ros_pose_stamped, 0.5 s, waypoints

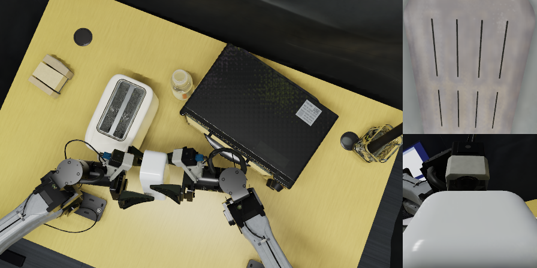R 184 94 305, -25 97 -2, 88 22 -42, 71. L 160 102 270, 25 -97 -1, -87 -23 44, 91. Camera 229 2 1216, 8 3 -100, 37 -93 0
right_pose: {position: {x: 0.1840, y: 0.0937, z: 0.3049}, orientation: {x: -0.547, y: -0.459, z: -0.299, w: 0.633}}
right_gripper: {position: 0.0708}
left_pose: {position: {x: 0.1599, y: 0.1019, z: 0.2698}, orientation: {x: 0.646, y: -0.295, z: 0.446, w: 0.545}}
left_gripper: {position: 0.0911}

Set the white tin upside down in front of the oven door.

right_pose: {position: {x: 0.1851, y: 0.0808, z: 0.3087}, orientation: {x: -0.551, y: -0.454, z: -0.293, w: 0.637}}
right_gripper: {position: 0.0305}
left_pose: {position: {x: 0.1564, y: 0.1122, z: 0.2714}, orientation: {x: 0.644, y: -0.298, z: 0.448, w: 0.543}}
left_gripper: {position: 0.0922}
